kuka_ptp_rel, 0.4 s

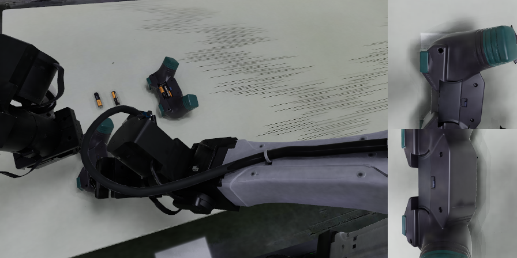R joints 53 96 49 -5 0 57, 246 19 58, 37 50 -79, 4 -85 -52, 83. L joints -34 96 67 -40 7 -42, 305 83 98, 25 -30 -92, 8 -94 33, 12. Camera 56 -9 562, 46 -24 -86, -25 -96 14

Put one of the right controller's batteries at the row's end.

R: PTP_REL {A1 -0.65, A2 -7.97, A3 1.64, A4 -9.55, A5 -0.61, A6 -0.54}
R: GRIP(84.0)
L: PTP_REL {A1 0.67, A2 0.45, A3 2.52, A4 -1.73, A5 1.45, A6 -1.90}
L: GRIP(11.1)
